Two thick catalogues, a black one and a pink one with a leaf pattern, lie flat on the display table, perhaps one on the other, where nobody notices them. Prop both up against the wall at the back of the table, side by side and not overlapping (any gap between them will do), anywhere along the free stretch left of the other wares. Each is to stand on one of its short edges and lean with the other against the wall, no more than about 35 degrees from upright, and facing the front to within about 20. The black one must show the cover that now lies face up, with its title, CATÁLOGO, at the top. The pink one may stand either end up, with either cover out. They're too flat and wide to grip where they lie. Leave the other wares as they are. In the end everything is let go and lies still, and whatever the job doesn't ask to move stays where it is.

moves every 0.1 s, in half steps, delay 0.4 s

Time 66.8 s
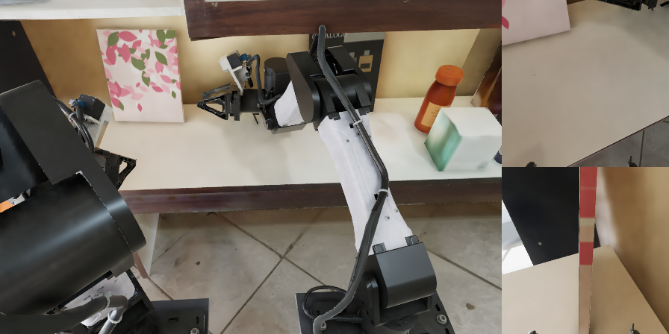C546 R468622423400498505504525597052 L440611365532555577592500462052

hold
hold
hold
hold
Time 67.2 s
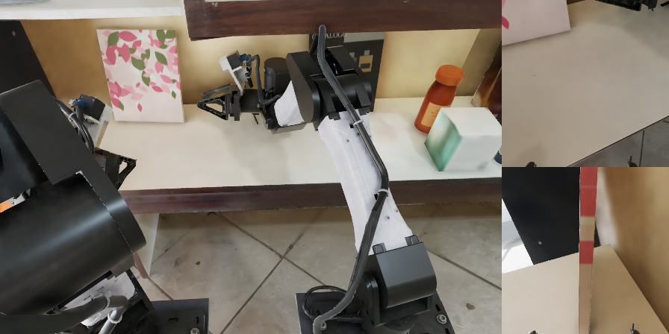C546 R468622423400498505504525597052 L440611365532555577592500462052

hold
hold
hold
hold
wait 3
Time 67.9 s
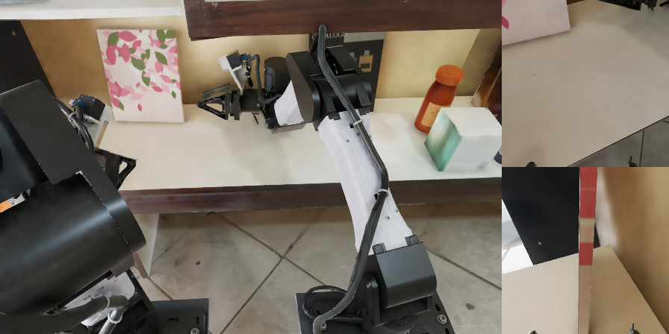C546 R468621423400498505504524597052 L440611365532555577592500462052

done
